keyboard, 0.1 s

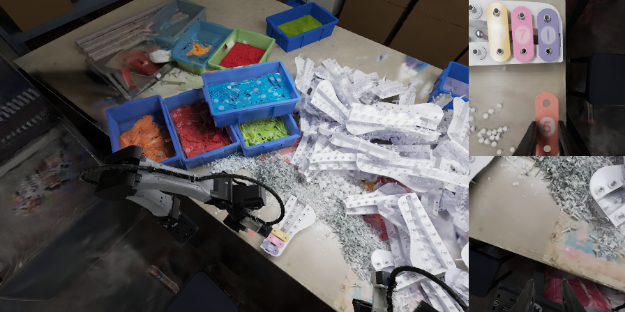R 329 677 -53, 10 92 38, 96 0 -27, 29. L 44 763 163, 32 91 -26, -60 -2 -80, 23. Camera 823, 0 87 50, 100 0 0

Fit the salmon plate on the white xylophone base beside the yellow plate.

R> x1 L> d24 r1 k1 l1 x5
